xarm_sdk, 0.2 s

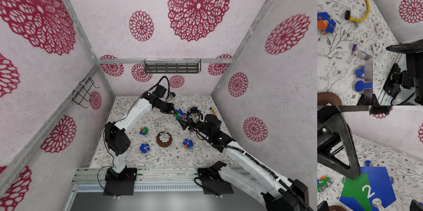R 298 -109 259, 74 61 -27, 63 -77 -1, 93. L 325 -54 263, -3 -78 -62, -58 -49 65, 9. Camera -56 59 799, 64 0 -77, 0 -100 0
right.set_servo_cartesian([298.0, -108.7, 258.8, -177.4, -74.0, 36.8])
right.set_gripper_position(845)
left.set_servo_cartesian([325.3, -54.4, 262.6, 133.7, -25.9, -24.9])
left.set_gripper_position(77)

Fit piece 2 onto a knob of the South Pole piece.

right.set_servo_cartesian([280.3, -121.7, 248.5, -175.8, -70.7, 35.4])
right.set_gripper_position(850)
left.set_servo_cartesian([323.3, -53.5, 260.9, 134.2, -25.8, -25.2])
left.set_gripper_position(0)
